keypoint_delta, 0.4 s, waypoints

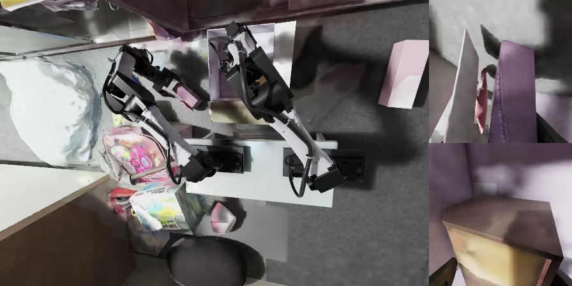R -125 906 6, 1 91 -42, -2 42 91, 92. L -460 898 -50, 42 76 -49, 50 25 83, 62. Camera 987, -29 91 -28, 95 30 0

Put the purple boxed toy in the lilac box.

R501503498501516537503483463 L501500498480490467520511533
